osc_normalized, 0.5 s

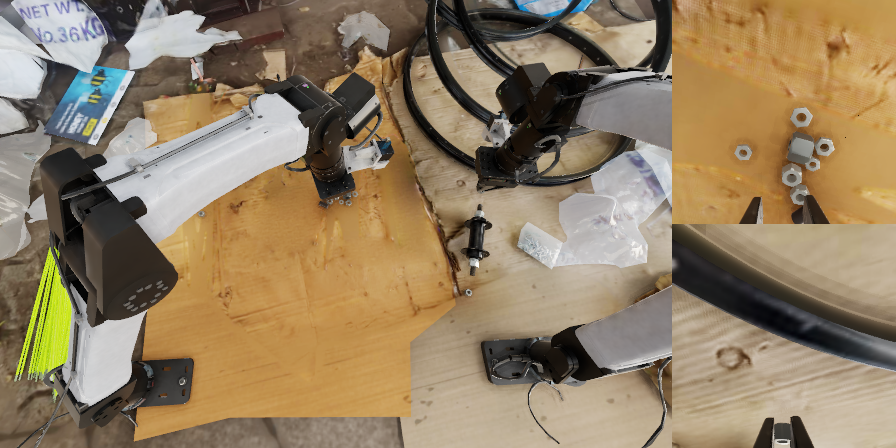R 335 -321 35, -1 0 -100, -15 -99 0, 11. L 344 -10 46, 11 -14 -98, -96 -26 -7, 24. Camera 76 7 547, 35 -2 -94, -5 -100 1

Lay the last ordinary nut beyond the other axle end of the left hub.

[-0.006, 0.002, -0.081, 0.005, 0.005, 0.000, 1.00, -0.026, -0.023, -0.050, 0.002, -0.006, 0.023, 0.50]
